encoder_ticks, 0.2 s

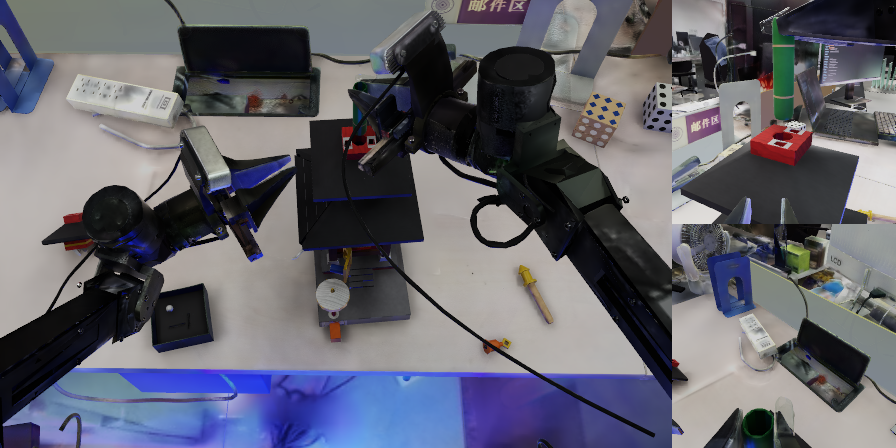R joints 27 95 93 -14 -22 -7, 435 -27 361, 64 72 -26, 75 -66 0, 15. L joints -16 94 50 55 45 -6, 398 62 276, 47 -87 12, -88 -47 0, 18. Camera 0 -2 862, 48 1 -88, -1 -100 -1
2353,3129,3107,1890,1797,1972,15,1866,3115,2616,2676,2564,1977,18

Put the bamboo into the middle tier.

2352,3119,3081,1920,1796,1973,0,1866,3115,2616,2676,2564,1977,17
